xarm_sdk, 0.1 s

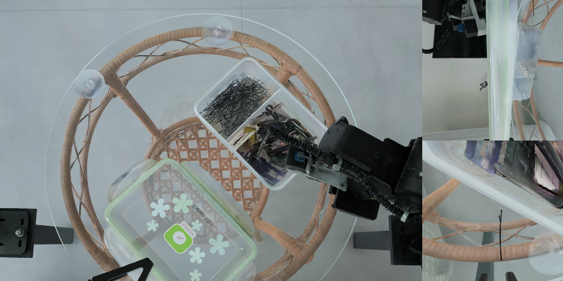R 87 -198 60, 6 20 -98, 96 -27 0, 13. L -46 91 139, 69 -71 -16, -16 7 -98, 11. Camera -8 -6 854, 20 1 -98, 2 -100 -1
right.set_servo_cartesian([87.1, -198.0, 59.8, 179.9, -12.1, 74.2])
right.set_gripper_position(118)
left.set_servo_cartesian([-45.8, 90.5, 139.0, -99.2, -3.9, -135.0])
left.set_gripper_position(96)

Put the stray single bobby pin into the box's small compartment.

right.set_servo_cartesian([93.1, -186.2, 57.9, 179.7, -15.9, 76.2])
left.set_servo_cartesian([-45.7, 90.7, 138.8, -99.3, -3.9, -135.0])
left.set_gripper_position(0)
